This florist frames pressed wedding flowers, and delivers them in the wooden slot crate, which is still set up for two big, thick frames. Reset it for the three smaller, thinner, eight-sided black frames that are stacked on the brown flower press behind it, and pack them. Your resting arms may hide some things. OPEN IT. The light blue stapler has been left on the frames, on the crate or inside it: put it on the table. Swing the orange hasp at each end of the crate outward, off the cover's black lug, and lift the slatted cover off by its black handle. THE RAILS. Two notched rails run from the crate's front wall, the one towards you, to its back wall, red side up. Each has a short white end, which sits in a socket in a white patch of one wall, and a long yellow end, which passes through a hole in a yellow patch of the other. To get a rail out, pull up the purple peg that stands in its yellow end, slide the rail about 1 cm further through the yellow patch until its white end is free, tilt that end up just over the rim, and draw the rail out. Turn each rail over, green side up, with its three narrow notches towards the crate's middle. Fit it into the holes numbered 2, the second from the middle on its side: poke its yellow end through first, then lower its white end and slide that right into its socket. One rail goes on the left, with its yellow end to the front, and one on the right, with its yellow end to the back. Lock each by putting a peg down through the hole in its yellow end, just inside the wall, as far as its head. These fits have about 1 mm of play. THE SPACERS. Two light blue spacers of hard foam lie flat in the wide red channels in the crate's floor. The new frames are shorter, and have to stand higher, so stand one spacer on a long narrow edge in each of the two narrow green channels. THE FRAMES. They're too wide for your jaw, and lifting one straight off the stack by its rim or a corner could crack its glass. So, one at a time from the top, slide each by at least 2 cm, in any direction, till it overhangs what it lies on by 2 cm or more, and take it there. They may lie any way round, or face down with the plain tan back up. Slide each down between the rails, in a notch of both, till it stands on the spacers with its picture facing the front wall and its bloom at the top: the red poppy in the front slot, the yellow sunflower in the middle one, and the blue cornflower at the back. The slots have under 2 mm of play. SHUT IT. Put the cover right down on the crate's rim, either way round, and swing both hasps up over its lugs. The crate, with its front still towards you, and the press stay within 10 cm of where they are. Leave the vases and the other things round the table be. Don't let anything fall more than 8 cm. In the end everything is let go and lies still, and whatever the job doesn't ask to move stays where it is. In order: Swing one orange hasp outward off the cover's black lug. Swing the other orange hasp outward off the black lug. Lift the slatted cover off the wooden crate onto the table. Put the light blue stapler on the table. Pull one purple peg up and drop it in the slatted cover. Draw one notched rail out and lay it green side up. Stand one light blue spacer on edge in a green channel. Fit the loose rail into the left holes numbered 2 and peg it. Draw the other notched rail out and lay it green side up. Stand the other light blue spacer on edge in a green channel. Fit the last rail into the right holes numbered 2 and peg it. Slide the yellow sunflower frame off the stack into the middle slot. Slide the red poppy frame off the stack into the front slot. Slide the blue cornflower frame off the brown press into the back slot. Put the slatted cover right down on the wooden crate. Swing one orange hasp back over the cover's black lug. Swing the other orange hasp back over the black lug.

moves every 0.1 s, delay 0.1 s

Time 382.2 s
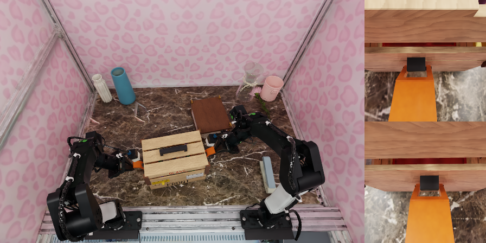C556 R534712348440579490484500599007 L446711330562579506512499401008

R484482499502501502500 L513486512504497499500
R486485499502502502500 L511489513504497499500
R487486500502502502500 L511490514504498499500
R490487501503502502500 L507491514505498499500
R493488503504501502500 L503491513506498500500
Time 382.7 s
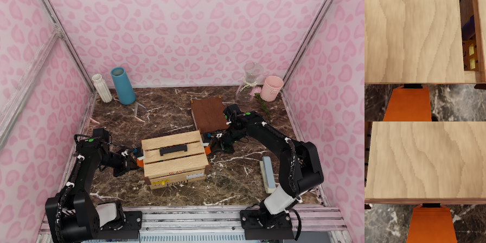C556 R528709346441580489484502599007 L451708330562579505513496401008

R496489504504501502500 L500492513506498500500
R497489504505501502500 L500492513507499500500
R505489505505501503500 L491492513507499500500
R514488506505501503500 L482492513507499500500
R523485507504501502500 L475487514507500500500
